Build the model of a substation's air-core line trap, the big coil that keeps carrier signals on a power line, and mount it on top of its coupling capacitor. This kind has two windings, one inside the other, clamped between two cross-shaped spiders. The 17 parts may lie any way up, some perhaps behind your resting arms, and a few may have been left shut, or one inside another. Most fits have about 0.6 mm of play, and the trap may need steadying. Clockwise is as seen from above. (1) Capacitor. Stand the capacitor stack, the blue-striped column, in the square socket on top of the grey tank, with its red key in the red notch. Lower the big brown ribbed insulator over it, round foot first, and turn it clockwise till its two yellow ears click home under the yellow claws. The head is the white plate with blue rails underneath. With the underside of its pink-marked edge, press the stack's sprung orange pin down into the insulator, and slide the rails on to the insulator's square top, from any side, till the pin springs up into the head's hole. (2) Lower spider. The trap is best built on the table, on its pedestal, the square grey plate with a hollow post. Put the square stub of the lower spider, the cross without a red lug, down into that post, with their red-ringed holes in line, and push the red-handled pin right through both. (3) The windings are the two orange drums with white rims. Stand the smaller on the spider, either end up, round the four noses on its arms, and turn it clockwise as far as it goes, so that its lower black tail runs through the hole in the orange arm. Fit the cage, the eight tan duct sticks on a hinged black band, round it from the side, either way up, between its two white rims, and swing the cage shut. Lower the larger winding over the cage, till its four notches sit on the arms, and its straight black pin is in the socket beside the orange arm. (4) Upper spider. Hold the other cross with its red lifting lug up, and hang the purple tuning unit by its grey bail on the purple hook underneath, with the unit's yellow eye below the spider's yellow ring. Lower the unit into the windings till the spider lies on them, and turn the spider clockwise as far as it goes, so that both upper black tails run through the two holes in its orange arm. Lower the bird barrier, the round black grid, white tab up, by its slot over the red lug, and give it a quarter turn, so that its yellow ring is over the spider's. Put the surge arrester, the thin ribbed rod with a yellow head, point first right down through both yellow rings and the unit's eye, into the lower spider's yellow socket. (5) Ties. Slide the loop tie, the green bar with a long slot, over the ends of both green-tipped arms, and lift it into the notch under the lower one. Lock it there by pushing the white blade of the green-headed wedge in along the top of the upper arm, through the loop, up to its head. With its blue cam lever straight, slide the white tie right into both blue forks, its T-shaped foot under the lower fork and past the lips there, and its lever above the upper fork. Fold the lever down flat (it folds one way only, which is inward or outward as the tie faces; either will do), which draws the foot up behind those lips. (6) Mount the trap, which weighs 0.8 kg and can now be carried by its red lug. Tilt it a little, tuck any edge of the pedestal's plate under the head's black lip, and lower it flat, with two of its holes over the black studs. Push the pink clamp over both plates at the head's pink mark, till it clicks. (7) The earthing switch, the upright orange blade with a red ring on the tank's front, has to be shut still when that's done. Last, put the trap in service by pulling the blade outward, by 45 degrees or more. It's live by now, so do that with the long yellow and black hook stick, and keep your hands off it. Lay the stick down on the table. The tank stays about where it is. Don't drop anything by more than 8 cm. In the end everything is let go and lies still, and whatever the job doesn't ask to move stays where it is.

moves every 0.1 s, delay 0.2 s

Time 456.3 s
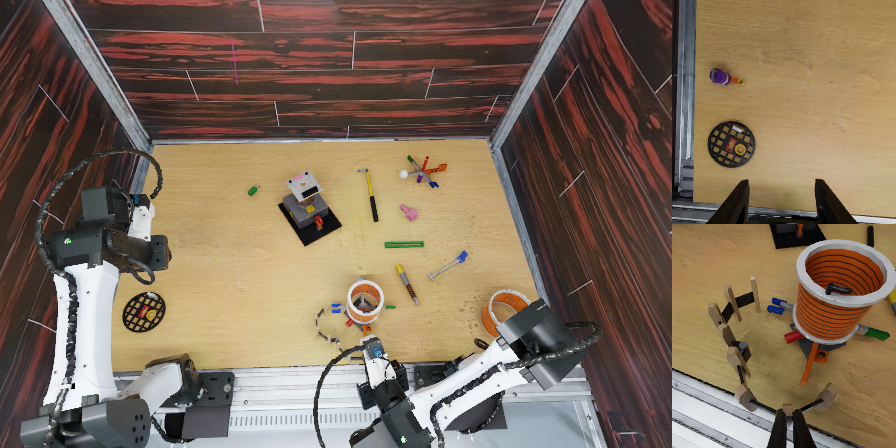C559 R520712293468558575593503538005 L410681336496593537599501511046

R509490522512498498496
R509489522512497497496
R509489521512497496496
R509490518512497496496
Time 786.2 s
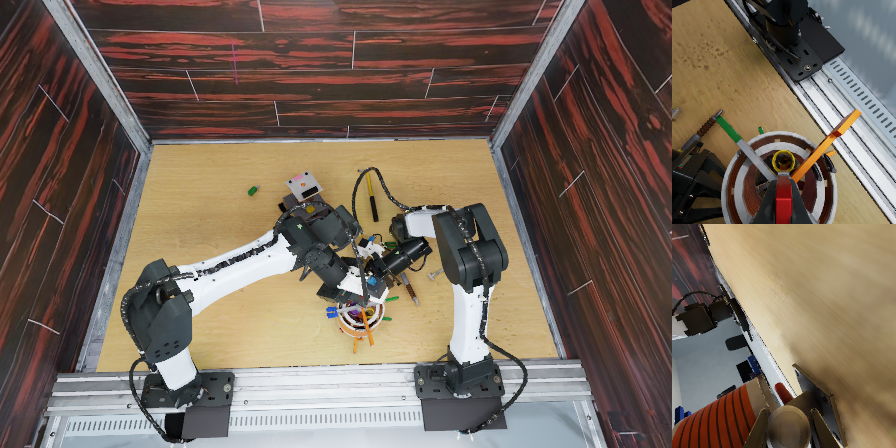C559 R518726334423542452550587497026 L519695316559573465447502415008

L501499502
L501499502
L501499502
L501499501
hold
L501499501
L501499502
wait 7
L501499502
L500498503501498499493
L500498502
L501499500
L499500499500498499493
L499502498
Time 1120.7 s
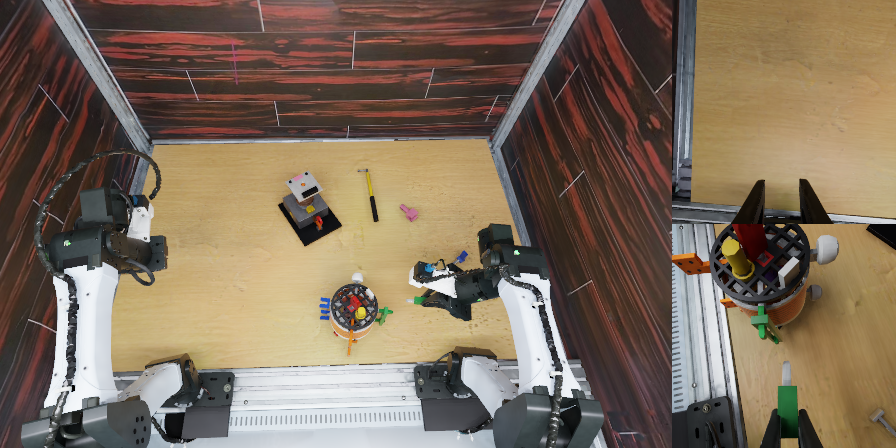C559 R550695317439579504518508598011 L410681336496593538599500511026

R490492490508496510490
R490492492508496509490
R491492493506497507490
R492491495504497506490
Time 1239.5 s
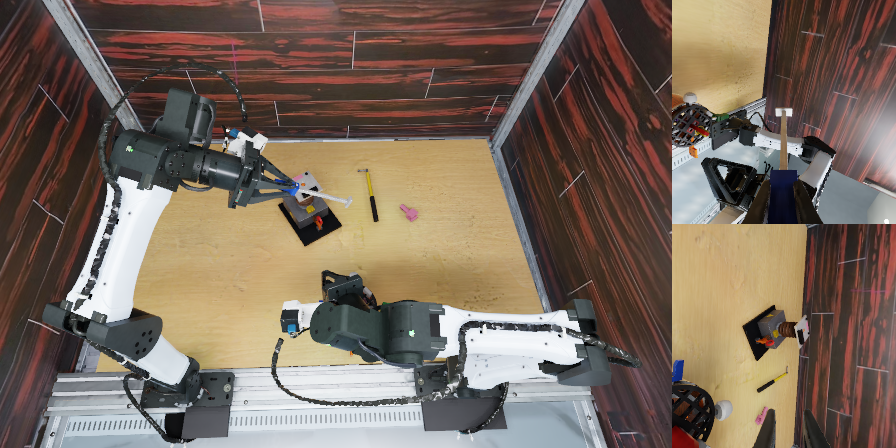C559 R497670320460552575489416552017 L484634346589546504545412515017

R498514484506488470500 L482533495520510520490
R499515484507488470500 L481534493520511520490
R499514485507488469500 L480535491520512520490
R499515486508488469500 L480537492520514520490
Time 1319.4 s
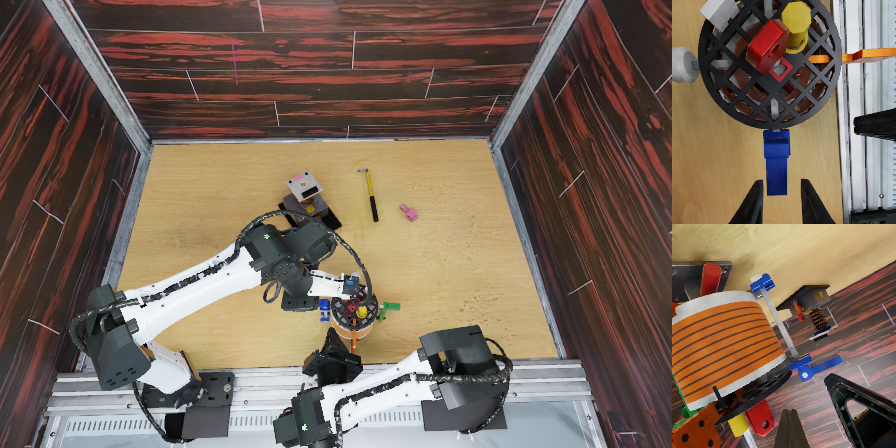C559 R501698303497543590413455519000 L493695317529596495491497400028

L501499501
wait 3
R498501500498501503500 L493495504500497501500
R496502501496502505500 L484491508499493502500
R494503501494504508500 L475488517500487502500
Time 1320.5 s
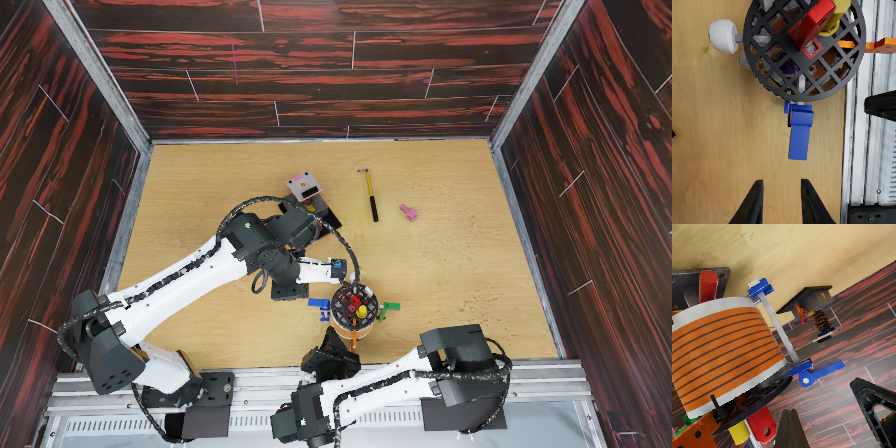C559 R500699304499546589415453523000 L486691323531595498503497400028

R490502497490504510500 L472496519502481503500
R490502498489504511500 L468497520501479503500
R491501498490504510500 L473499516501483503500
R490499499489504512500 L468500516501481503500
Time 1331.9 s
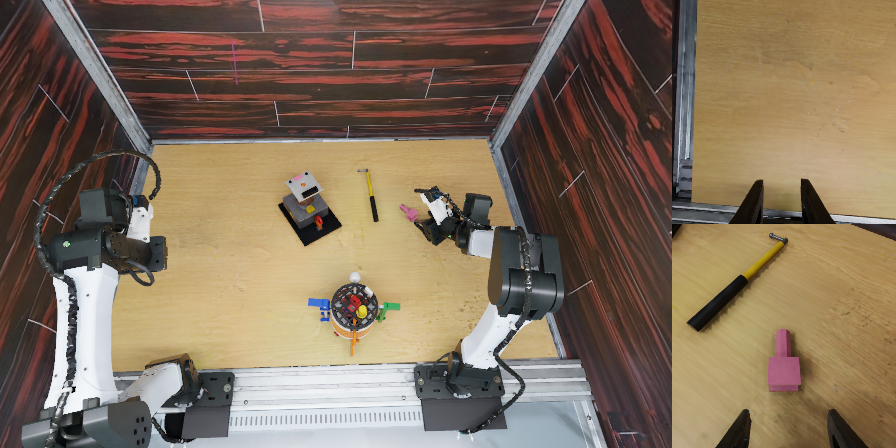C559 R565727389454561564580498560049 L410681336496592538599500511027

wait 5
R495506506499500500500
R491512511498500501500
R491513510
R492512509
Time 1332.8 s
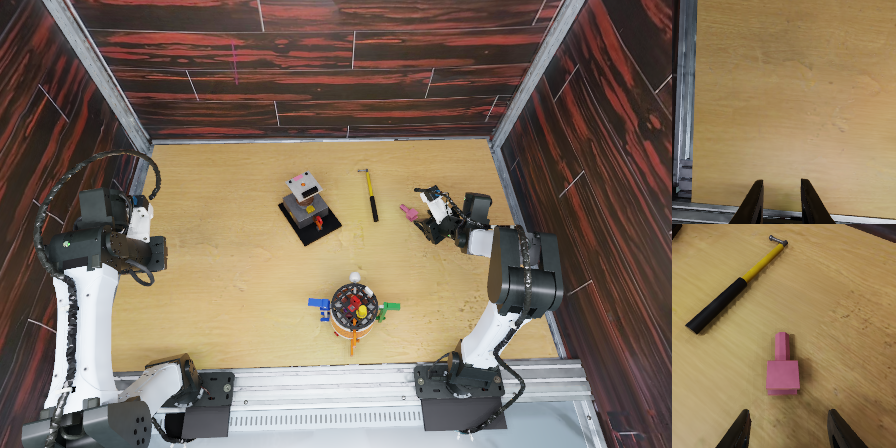C559 R564727391453561564579498561050 L410681336496592538599500511027

R495508509
R496507512
R499505509500502498500
R500506508500503498500
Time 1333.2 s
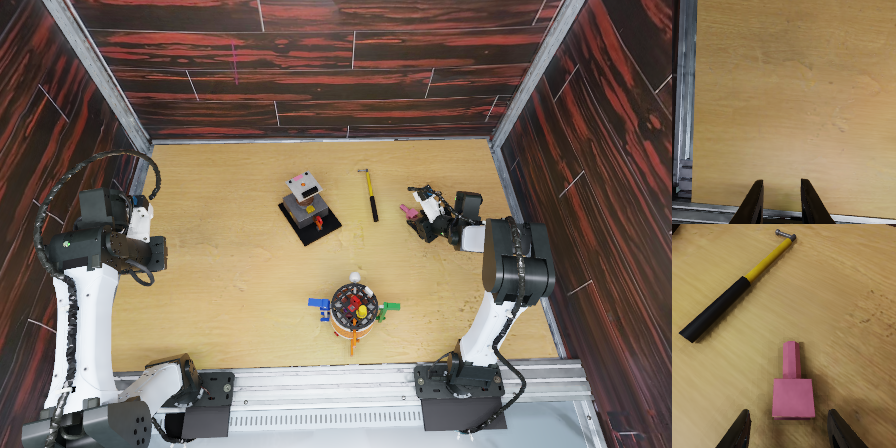C559 R560731393450561562578501562050 L410681336496592538599500511027

R501505507500503498500
R500507507500503497500
R500508507499503497500
R500506507500503497500
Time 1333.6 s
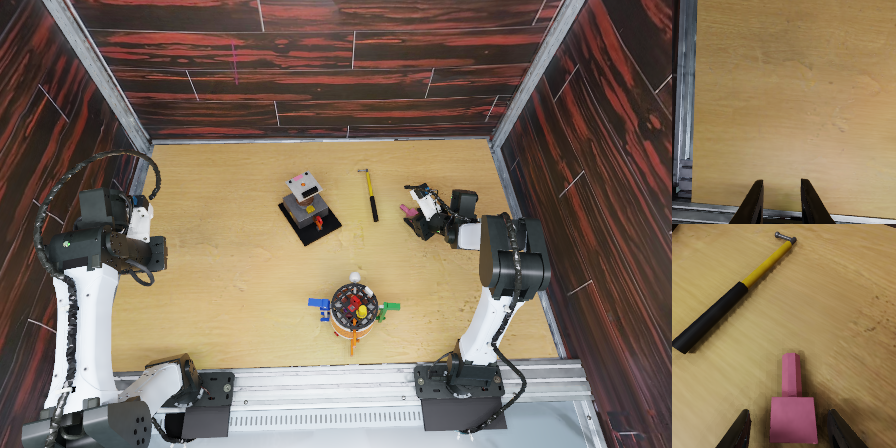C559 R559733395450561562578501562050 L410681336496592538599500511027

R501506507500502498500
R503504504500502498500
R504504503500502498500
R503502501500502498500
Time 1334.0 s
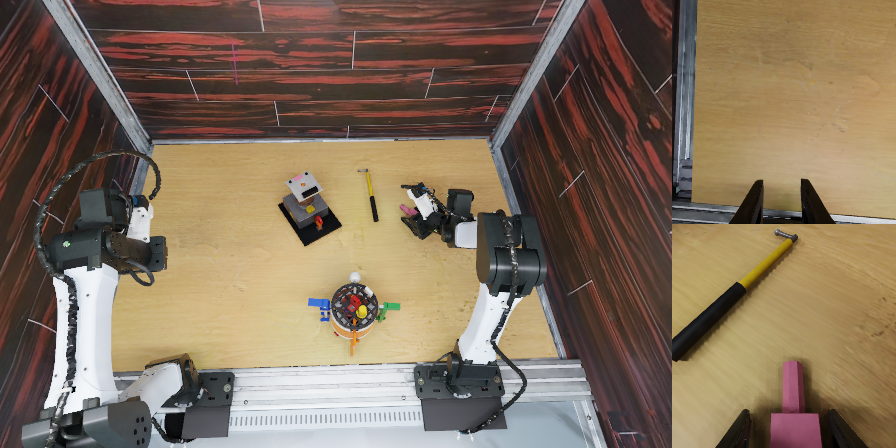C559 R558734397450561562578501562050 L410681336496592538599500511027

R503502501500502498500
R503502501500502498500
R503502501500502497500
R503502501500502497500
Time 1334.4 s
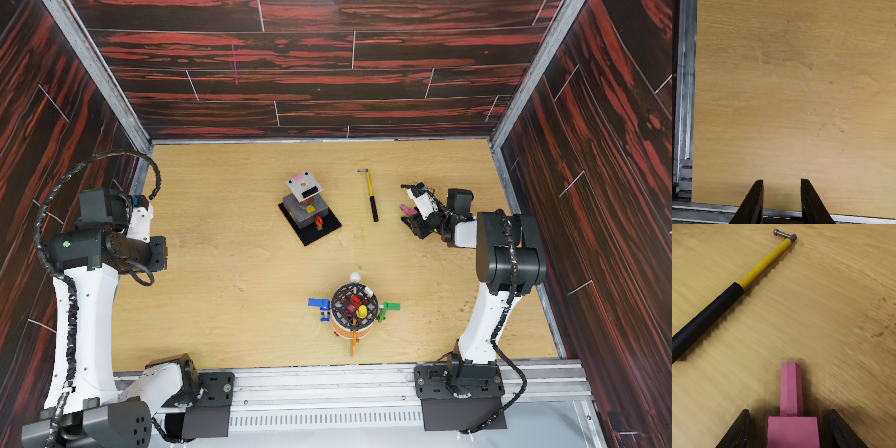C559 R558734397451561562579501562050 L410681336496592538599500511027

R504503501499502498500
R504502500499502498500
R504502500499502498500
R504503500499502498500
R504503500499502498500
R504503500499502498500
R503503499499502498500
R504503500499502498500
R503503499499502498500
R503503499499502498500
R503503499499502498500
R503503499
R503503499
R502503499
R501502499
R500502498
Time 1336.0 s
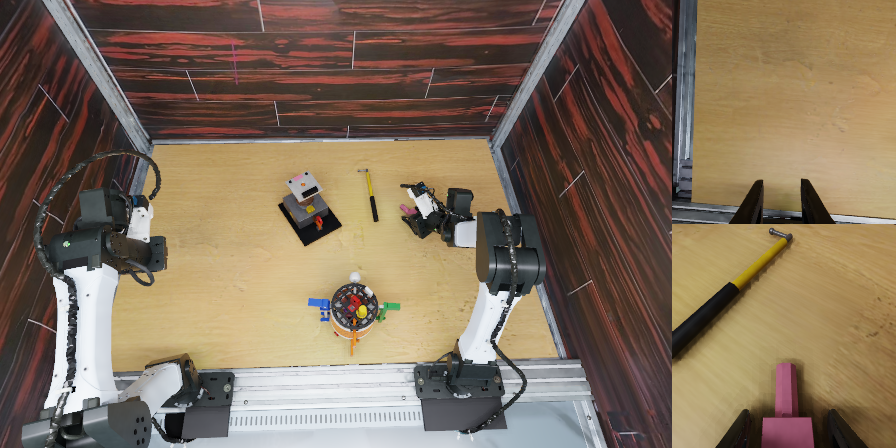C559 R558734398452561563579500561050 L410681336496592538599500511027

R500502498
R500502498
R500502498
R500502499
R500502498500500499460
R500502498499500499460
R501502498499500499469
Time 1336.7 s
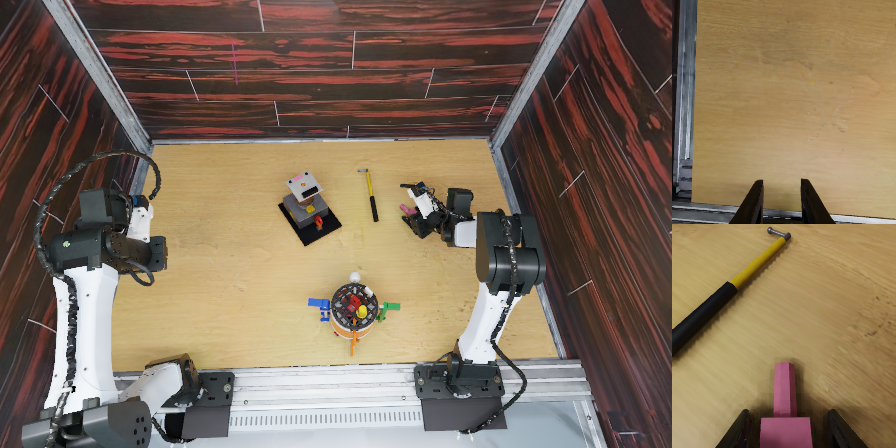C559 R558734398452561563580500561040 L410681336496592538599500511027

R501502498499500500476
R501502498499500500476
R501502498499500500476
R500502498
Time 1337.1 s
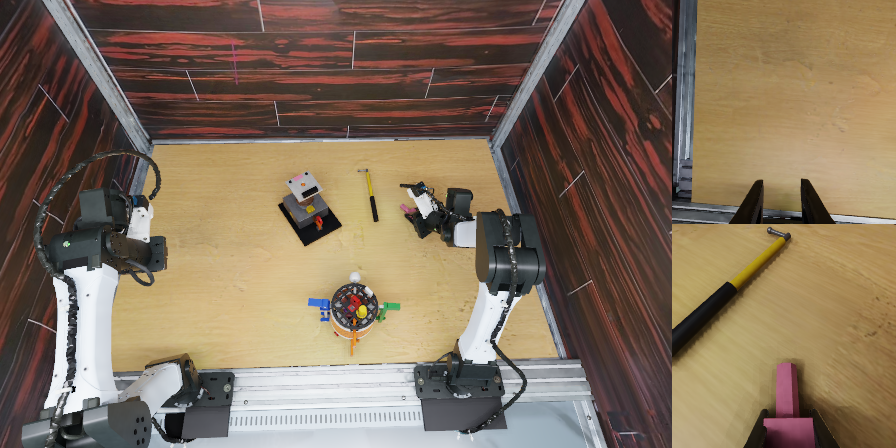C559 R558734398453562563580499560026 L410681336496592538599500511027

R500502498
R500502498
R501502498
R500502498
R500502498
R500502498
R501502498
R501502498
R501502498
R500502498
R500502498
R500501498
R500501498
R500502498
R500502498
R500501498
R501502498
R501502498
R500502498
R500502498
R500502498
R500501498
R500502498
R500502498
R500498499500500500490 L505497507501505500511
R500493501 L510494514502509499511
R500486501 L516493525505516499506
R500478501 L520489535509521499500
R497467500 L525487542513524498500
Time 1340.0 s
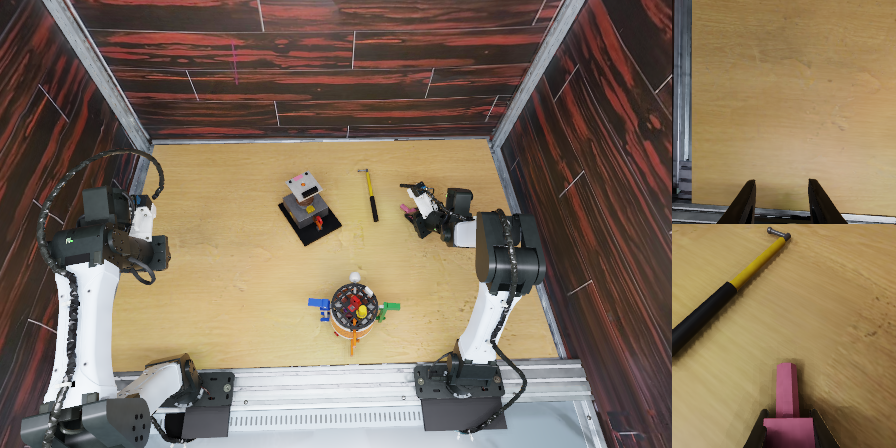C559 R558734398453562563580500560026 L411682337497593536600500508038

R493455501500501501490 L527487545515526498500
R482450500499502504490 L527487542515525498500
R472452496495503506490 L526486539515523498500
R468460492492504508490 L524485535515521498500
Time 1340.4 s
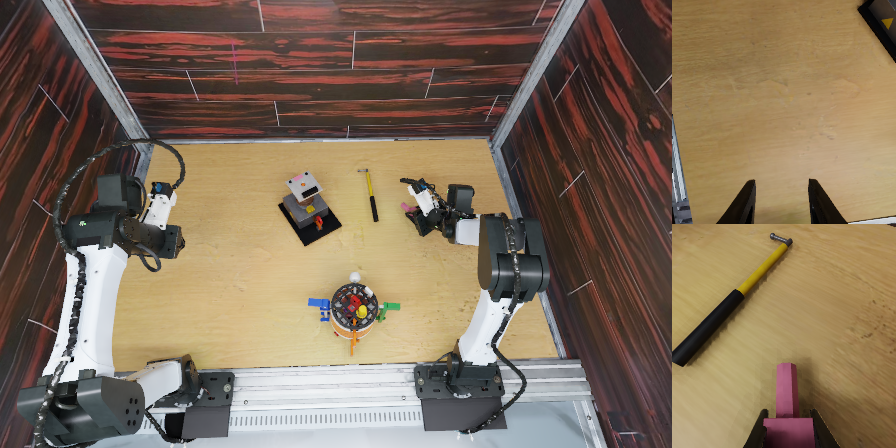C559 R557729397453564561580501560026 L417683347507591540599498487038

R468466487489506508490 L524485534515520498500
R469468485489507508490 L524485533515519498500
R469467484489508508490 L525486532515519498500
R469464482489508508490 L526486531515519498500
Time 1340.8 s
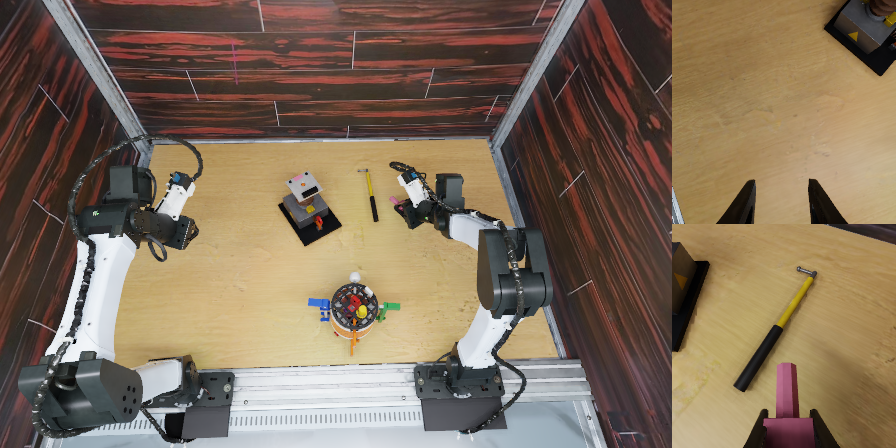C559 R547719394450566557581511558026 L423683355516588545595499468038

R470463481489509508490 L527486530515520498500
R471464479489509508490 L527487529515520498500
R473465476489510507490 L529487529515520498500
R474466474489510507490 L530486528516521498500
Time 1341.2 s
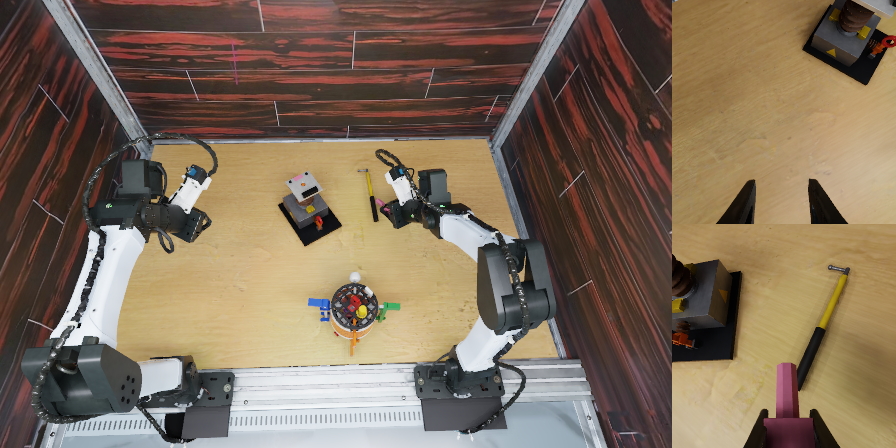C559 R536712387449569551583523551026 L429684362524584548588501453038

R478468476491510506490 L529486526515519498500
R481468477492509506490 L532486527516521498500
R483468477492509506490 L536487528518523498500
R487470481493508505490 L541487528519526497500
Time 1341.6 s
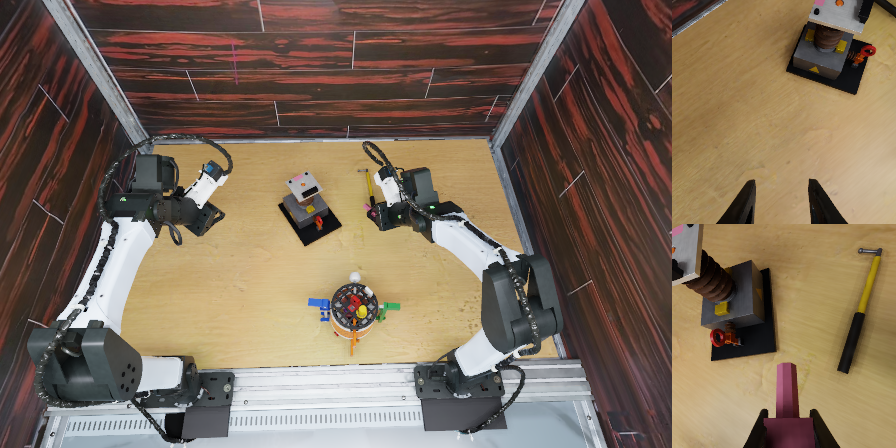C559 R527705379449573546584533542026 L436685368533580550579506439038

R490472485496507504490 L542486528521527497500
R496477493498505503490 L543486526521527497500
R499483497500504502490 L544486524522527496500
R500484501502502502490 L545486521522527496500
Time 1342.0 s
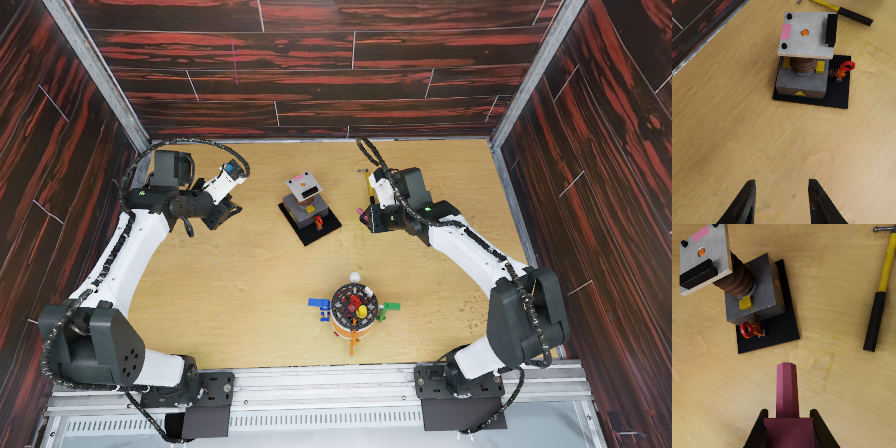C559 R522700372449575542586538534026 L446686374544574550564513424038

R500484502503501501490 L545486519523526496500
R499483502504501502490 L545487516523526496500
R499483502504500502490 L546489514523526495500
R498483503504500502490 L545491511522526495500
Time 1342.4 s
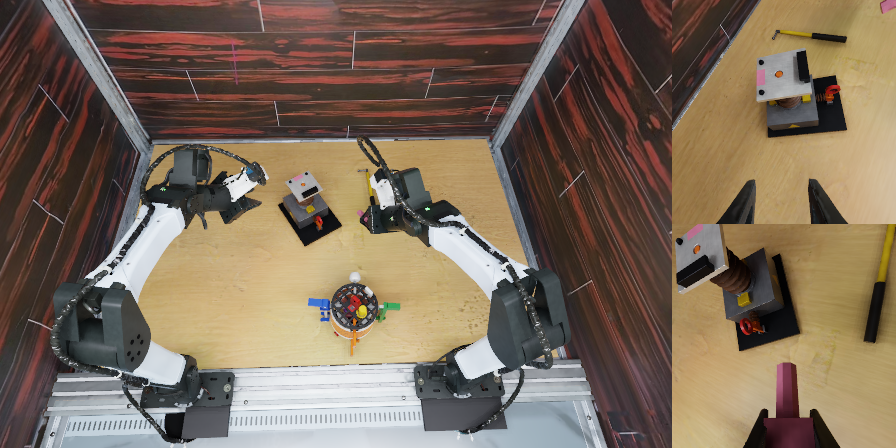C559 R522700371451576542587539531026 L457687380556567549545525414038

R498483503505500502490 L545493508522526495500
R498482503505500502490 L545494504522526495500
R498482503505500502490 L545494501522526495500
R498482503505500502490 L545494499522526494500
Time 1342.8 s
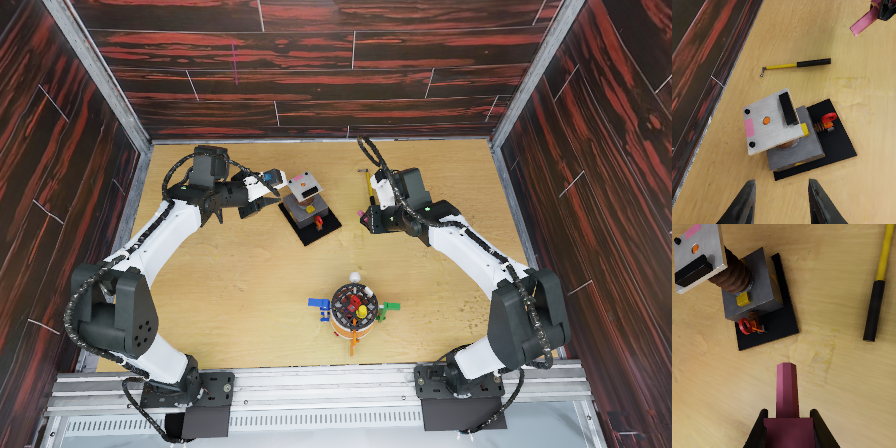C559 R523700371451577541587539530026 L469688383568558545526539411038

R498482503505500502490 L544494497522525494500
R498482503505500502490 L543495495523525493500
R498484503505499502490 L543495492523525493500
R498488502503499501490 L542496490523525492500
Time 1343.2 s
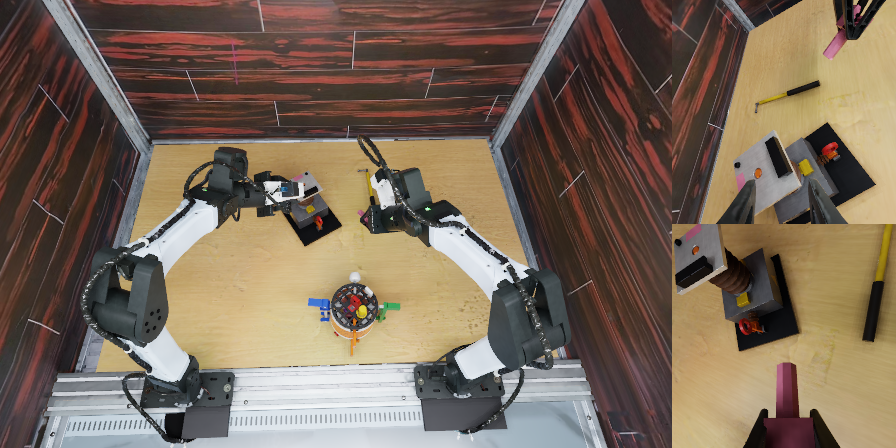C559 R523700371451576542587539530026 L482690383578550537507553415038

R499494501 L542496488523525492500
L539497486522523492500
L535496486520521492500
L528495487517518493500
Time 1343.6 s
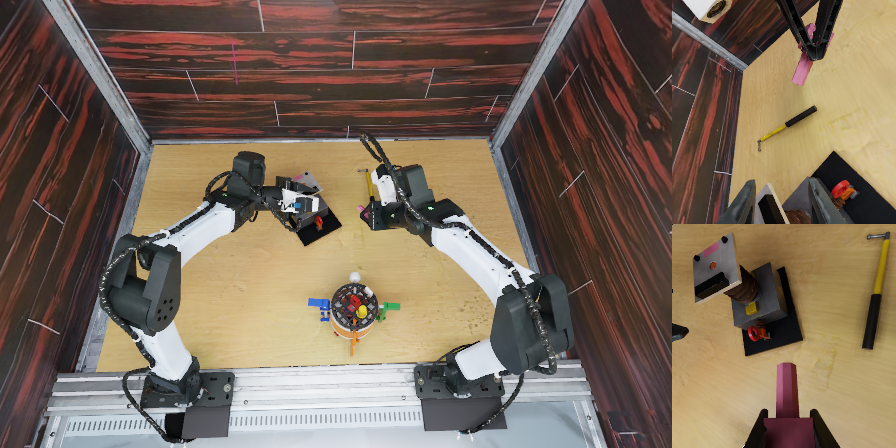C559 R522696372450574545586539532026 L494692381587541528492567426038

L523494489515515493500
L519494490512512494500
L517494491510511494500
L515496491508510495500
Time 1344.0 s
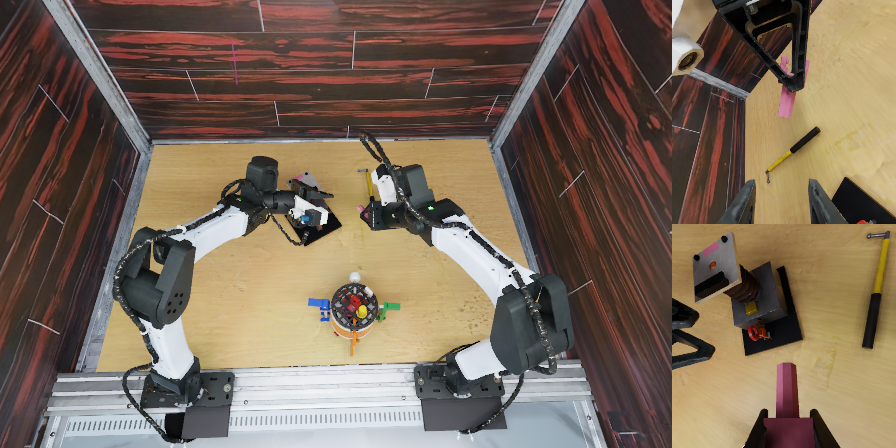C559 R522696372450574544586539532026 L501693379591535520484577438038

L511497492507508496500
L511497493506507496500
L511496493505507496500
L513498493505507496500
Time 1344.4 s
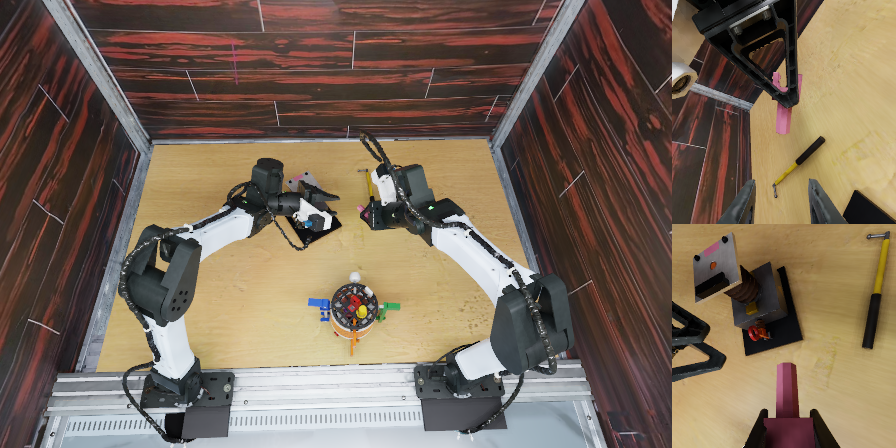C559 R522696372450574544586539532026 L505693378593532517482581444038

L511499493504507497500
L509497494503506497500
L506495495503505497500
L505493496503504497500
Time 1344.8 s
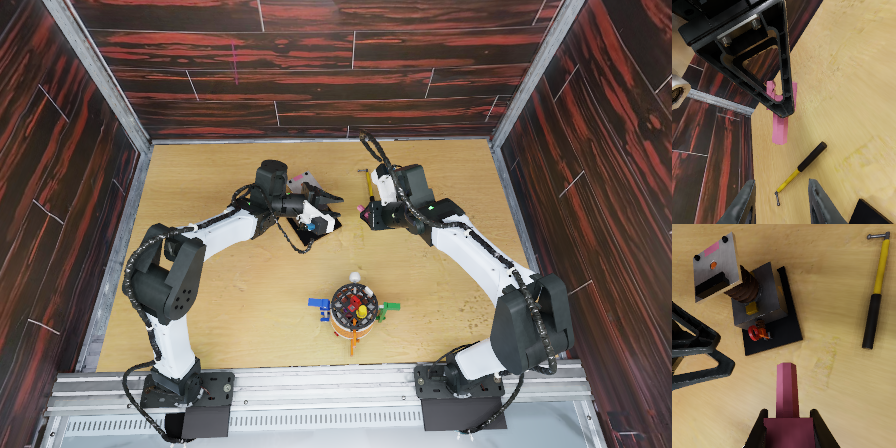C559 R522696372450574544586539532026 L507694377594531515481582446038

L505493496503504497500
L505494496502504497500
L505494496502504497500
L505494496502504497500
L505494496502504497500
L505494496502504497500
L504495497502504497500
L502496498501503498500
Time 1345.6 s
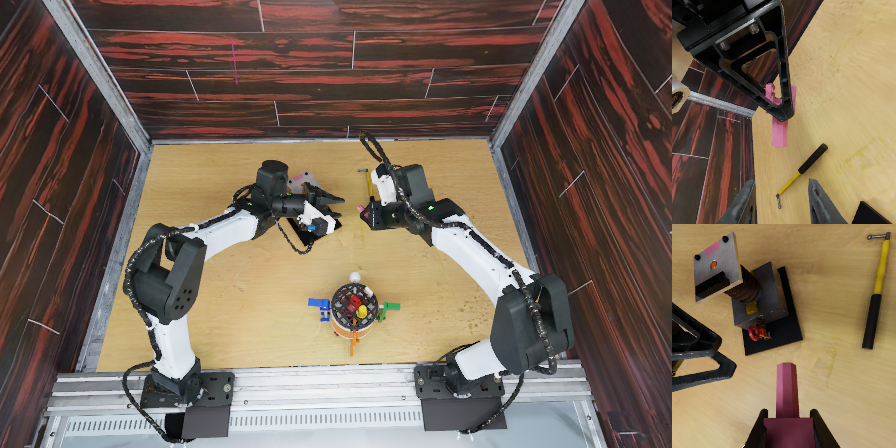C559 R522696372450574544586539532026 L508694376594531515481583447038

L501497500
L500497501
L500497501
L500497502
